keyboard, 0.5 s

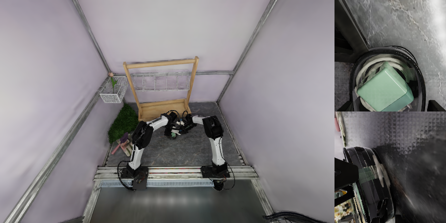R 94 863 428, -81 50 -32, 46 87 19, 15. L 26 840 415, 20 98 -6, -34 1 -94, 71. Camera 884, -1 78 63, 100 1 0

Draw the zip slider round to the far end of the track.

R> a1 L> x7
